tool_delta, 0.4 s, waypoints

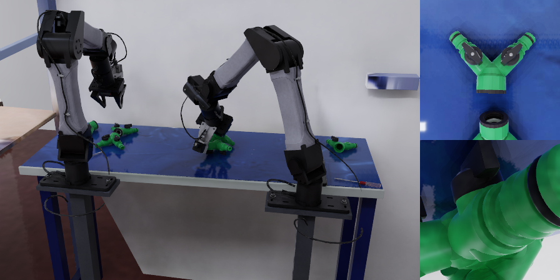R 27 548 1358, 18 74 65, -86 -21 47, 33. L -329 476 1432, 6 92 38, 98 1 -17, 54. Camera 610, 0 39 92, 100 0 0

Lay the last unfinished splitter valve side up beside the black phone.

R440466440510519510467 L500500500500500500501
